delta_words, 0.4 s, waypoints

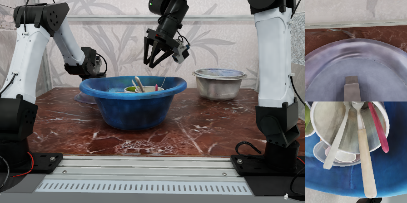R -8 89 671, -47 88 -9, 49 17 -86, 34. L -255 243 1018, 6 48 87, 100 0 -7, 48. Camera 303, 0 31 95, 100 0 0

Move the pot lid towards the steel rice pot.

R right 0 open 1 L right 1 down 3 away 4 tipaway 0 open 1
